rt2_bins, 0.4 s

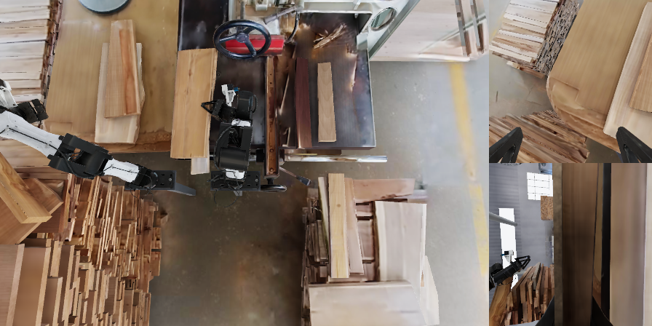R 291 -56 110, 35 91 -21, -1 -22 -98, 22. L 202 526 260, 47 34 -82, 39 -91 -15, 95. Camera -112 -217 1087, 17 0 -98, 1 -100 0

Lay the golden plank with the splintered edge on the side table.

0 131 132 130 128 128 128 255 128 128 128 128 128 128 0
